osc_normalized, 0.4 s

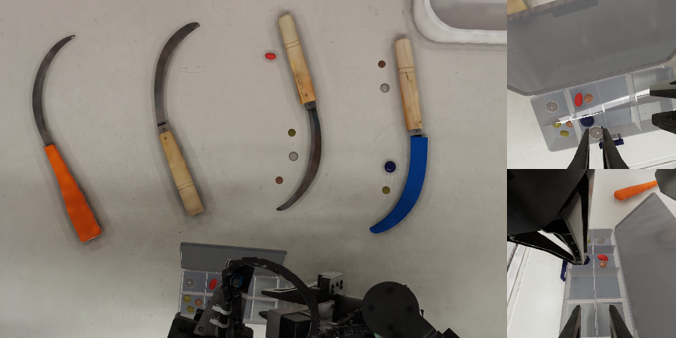R 141 -45 33, 9 88 -47, 100 -9 3, 25. L 129 23 40, 29 -9 -95, -32 -95 -1, 12. Camera 277 0 676, 7 -3 -100, 0 -100 4

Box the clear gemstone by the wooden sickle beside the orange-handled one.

[0.000, 0.000, 0.000, 0.000, 0.000, 0.000, 0.48, 0.002, 0.000, -0.001, 0.001, -0.003, 0.002, 0.50]
